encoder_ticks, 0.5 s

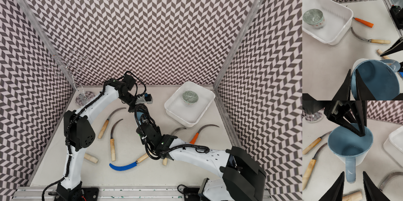R joints 55 85 51 -11 27 23, 292 -29 139, 73 25 -64, 34 -94 2, 39. L joints -27 131 126 -69 39 65, 396 -14 163, -11 -65 -75, -99 14 2, 11. Camera -42 -57 798, 63 1 -78, 0 -100 -1
2670,3016,2631,1927,2359,2304,39,1744,3538,3482,1258,2490,2790,11

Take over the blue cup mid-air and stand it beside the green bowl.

2669,3017,2639,1934,2354,2301,40,1744,3538,3482,1258,2490,2790,0
